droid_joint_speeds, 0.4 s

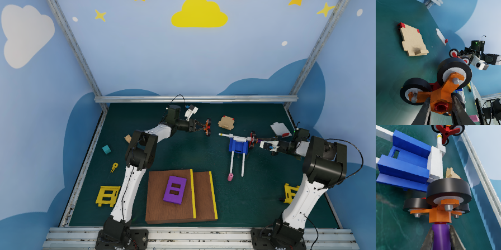R joints -22 119 63 -3 -64 -106, 437 -329 58, 56 73 -39, 69 -16 71, 20. L joints -20 150 111 9 65 -30, 519 -37 73, 5 -97 -22, -52 -21 83, 24. Camera -126 36 892, 63 1 -78, 0 -100 -1

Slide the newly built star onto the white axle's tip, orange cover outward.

[0.00, 0.00, 0.00, 0.00, 0.00, 0.00, 1.00, -0.06, 0.22, 0.07, 0.49, 0.28, 0.20, 1.00]
